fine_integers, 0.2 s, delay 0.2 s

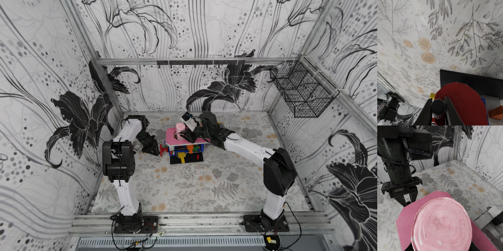R 383 91 237, 39 82 -42, 89 -46 -7, 40. L 330 239 109, -18 -40 -90, 97 5 -22, 14. Camera -129 58 895, 64 0 -77, -1 -100 -1
38286,9134,23664,-19282,-11206,-11778,3976,32974,23874,10858,19727,21718,-6437,1421

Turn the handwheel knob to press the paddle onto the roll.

38289,9136,23663,-19279,-11226,-11776,0,36852,23426,12221,19261,20659,-5090,0
